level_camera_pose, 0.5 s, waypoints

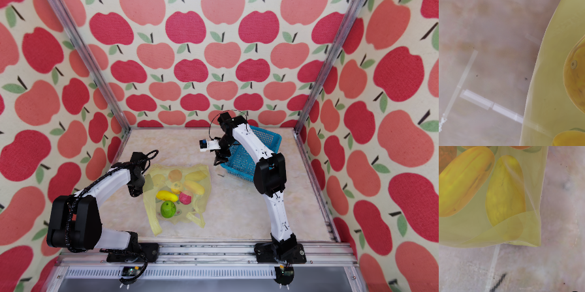R -31 710 518, -50 86 -8, -22 -4 97, 81. L -366 804 388, -9 98 15, 88 1 47, 43. Camera 879, -1 77 64, 100 1 0
R492677379450586492478496597081 L409701347491598515588501547043

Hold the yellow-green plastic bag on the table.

R491682377452587488477501597080 L409700346491598515588501547042
